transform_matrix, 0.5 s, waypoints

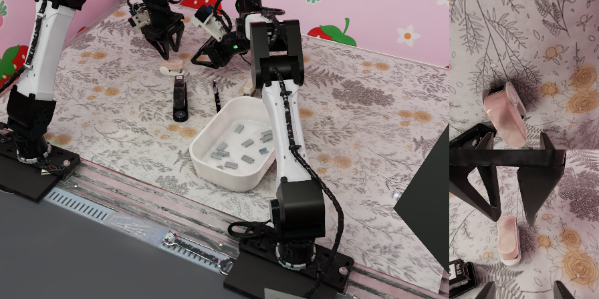R 451 137 60, -9 86 -50, 100 8 -3, 49. L 431 217 63, 7 -13 -99, 98 -16 9, 39. Camera -535 -444 795, 65 34 -69, 45 -89 -2
right matrix: -0.019 0.996 -0.087 0.451 0.504 0.085 0.859 0.137 0.863 -0.028 -0.504 0.060; gripper: 0.049
left matrix: 0.166 0.984 0.066 0.431 0.979 -0.157 -0.127 0.217 -0.115 0.086 -0.990 0.063; gripper: 0.039

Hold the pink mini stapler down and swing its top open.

right matrix: -0.066 0.987 -0.149 0.433 0.472 0.162 0.866 0.163 0.879 -0.013 -0.477 0.042; gripper: 0.047
left matrix: 0.487 0.858 0.165 0.454 0.862 -0.441 -0.251 0.224 -0.142 0.264 -0.954 0.087; gripper: 0.044
